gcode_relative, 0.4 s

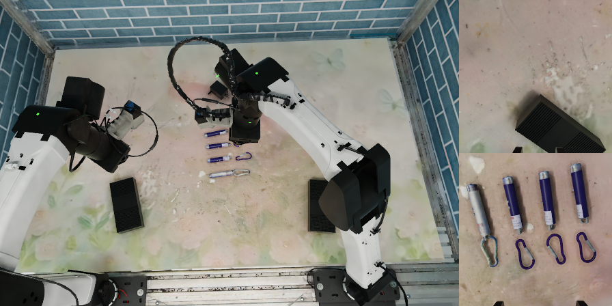R 363 -35 123, 1 17 -99, 100 -5 0, 45. L 302 245 157, 14 -10 -99, -60 -80 -1, 21. Camera 52 -13 828, 35 0 -94, -3 -100 -2

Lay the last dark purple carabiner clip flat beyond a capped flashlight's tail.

T1 G91 G1 X-0.7 Y0.5 Z-2.1 A0.1 B0.2 C-0.1 S46.8
T2 G91 G1 X0.0 Y0.0 Z0.0 A0.0 B0.0 C0.0 S20.3
